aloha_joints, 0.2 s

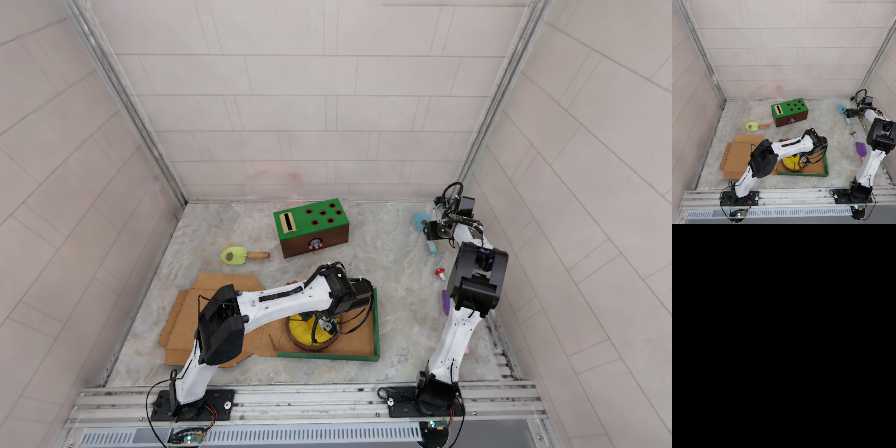R joints -20 124 95 -25 -19 -21, 536 -437 73, 62 12 -77, -15 99 4, 59. L joints -65 123 106 -92 -41 62, 249 30 135, 51 48 -71, 70 -72 1, 23. Camera -122 -58 893, 64 -2 -77, -2 -100 1
[-1.132, 2.147, 1.851, -1.598, -0.722, 1.086, 0.25, -0.342, 2.173, 1.659, -0.433, -0.337, -0.365, 0.63]

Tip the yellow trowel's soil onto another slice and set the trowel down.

[-1.131, 2.122, 1.836, -1.673, -0.732, 1.083, 0.00, -0.335, 2.196, 1.674, -0.426, -0.350, -0.364, 0.65]
